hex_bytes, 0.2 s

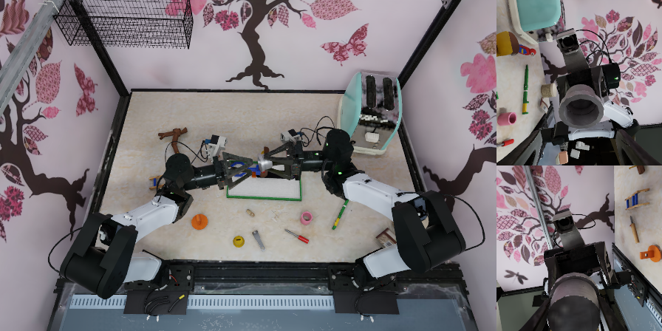R 59 677 391, -100 4 0, 4 99 -15, 43. L 1 682 374, 98 -2 22, 1 -99 -13, 73. Camera 918, 0 87 49, 100 0 0

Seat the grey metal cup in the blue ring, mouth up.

800800800800800800FFF8047FD86A800800800373
